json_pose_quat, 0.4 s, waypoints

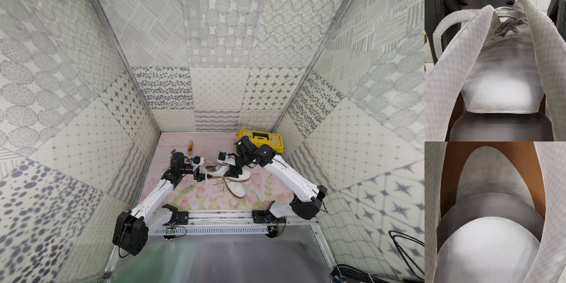R 194 -20 302, 1 63 -77, 100 -8 -5, 75. L 196 66 288, -1 -100 -8, -100 1 2, 73. Camera -101 65 913, 63 -2 -78, -1 -100 1
{"right": {"position": [0.194, -0.020, 0.302], "rotation": [0.244, -0.698, -0.632, -0.231], "gripper": 0.075}, "left": {"position": [0.196, 0.066, 0.288], "rotation": [0.488, 0.522, -0.517, 0.472], "gripper": 0.073}}

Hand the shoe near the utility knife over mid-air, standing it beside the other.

{"right": {"rotation": [0.246, -0.695, -0.634, -0.235], "gripper": 0.035}, "left": {"position": [0.195, 0.066, 0.287], "rotation": [0.488, 0.520, -0.521, 0.469], "gripper": 0.090}}
